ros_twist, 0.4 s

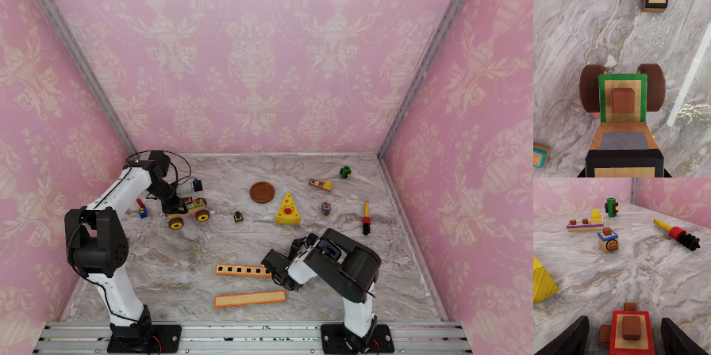R 281 -215 23, 78 -56 -30, -58 -82 2, 69. L 388 248 106, 10 -28 -95, -94 -34 0, 31. Camera -114 -57 872, 64 1 -77, 0 -100 -1

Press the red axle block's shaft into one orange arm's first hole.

right_twist: {linear: {x: -0.001, y: -0.002, z: 0.001}, angular: {x: -0.02, y: 0.01, z: 0.01}}
right_gripper: {position: 0.065}
left_twist: {linear: {x: 0.000, y: 0.000, z: 0.000}, angular: {x: 0.00, y: 0.00, z: 0.00}}
left_gripper: {position: 0.021}
